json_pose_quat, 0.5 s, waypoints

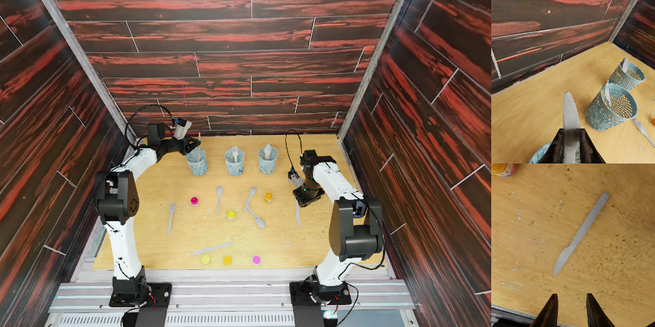R 299 -288 97, -1 0 -100, 48 -88 -1, 28. L 569 158 173, 52 -76 -38, -72 -64 27, 15. Camera -114 -63 881, 62 1 -78, -1 -100 -1
{"right": {"position": [0.299, -0.288, 0.097], "rotation": [0.004, -0.969, -0.246, 0.006], "gripper": 0.028}, "left": {"position": [0.569, 0.158, 0.173], "rotation": [0.329, 0.786, -0.272, 0.447], "gripper": 0.015}}

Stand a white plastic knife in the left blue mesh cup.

{"right": {"position": [0.299, -0.288, 0.098]}, "left": {"position": [0.563, 0.166, 0.157], "rotation": [0.314, 0.761, -0.289, 0.488], "gripper": 0.011}}
